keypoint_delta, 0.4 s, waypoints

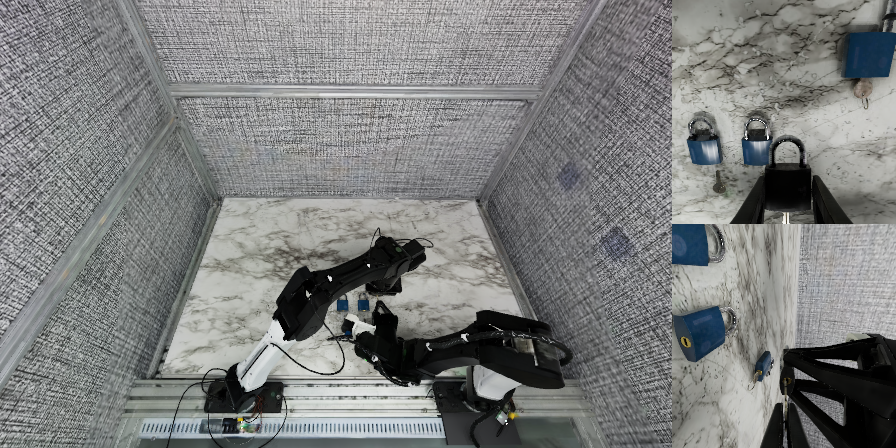R 137 799 345, -1 27 96, -2 -96 27, 1. L 135 799 393, -4 99 15, 100 4 -1, 32. Camera 887, 0 77 64, 100 -1 0

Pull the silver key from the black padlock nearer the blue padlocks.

R502490483504502500504511498 L502499497471498508535501507
